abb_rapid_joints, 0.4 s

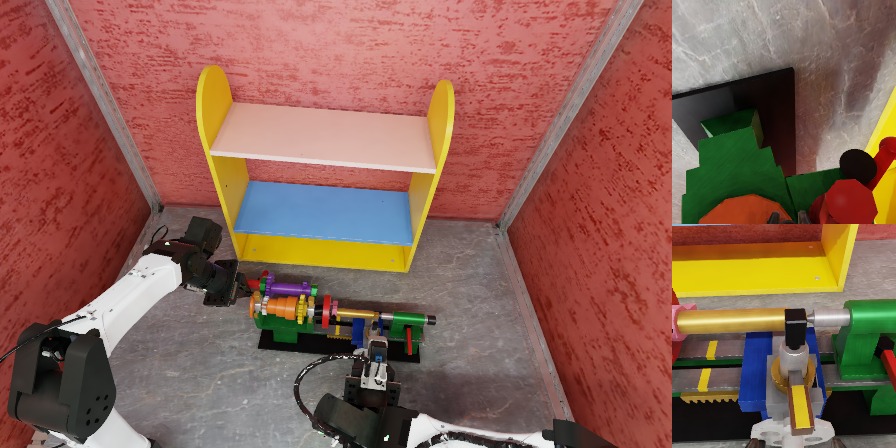R joints 73 73 35 -23 64 59, 217 -119 148, 92 -8 -38, -8 -100 1, 34. L joints -10 96 75 -50 23 -96, 357 176 144, 22 -44 -87, 96 -7 27, 9. Camera -60 -33 882, 66 0 -75, 4 -100 3
T_ROB_R: MoveAbsJ [72.7,73.2,34.7,-23.5,64.3,59.3], vmax, fine, tool0;
T_ROB_R: g_MoveTo 34.2;
T_ROB_L: MoveAbsJ [-9.8,96.5,75.2,-50.1,23.2,-96.2], vmax, fine, tool0;
T_ROB_L: g_MoveTo 9.4;

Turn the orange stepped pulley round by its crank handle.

T_ROB_R: g_MoveTo 34.1;
T_ROB_L: MoveAbsJ [-9.6,97.6,77.4,-53.2,24.1,-95.7], vmax, fine, tool0;
T_ROB_L: g_MoveTo 0.0;
